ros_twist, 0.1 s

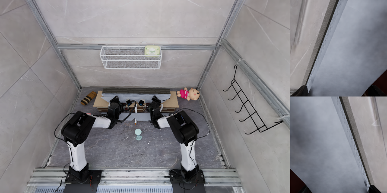R 494 -121 117, 97 1 -23, 21 -38 90, 71. L 495 147 117, 97 0 -23, -22 -39 -90, 72. Camera -125 -53 888, 65 -1 -76, 0 -100 0

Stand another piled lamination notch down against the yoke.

right_twist: {linear: {x: -0.003, y: -0.004, z: 0.000}, angular: {x: -0.01, y: -0.02, z: -0.02}}
right_gripper: {position: 0.069}
left_twist: {linear: {x: -0.004, y: -0.001, z: 0.000}, angular: {x: 0.00, y: 0.00, z: 0.00}}
left_gripper: {position: 0.069}
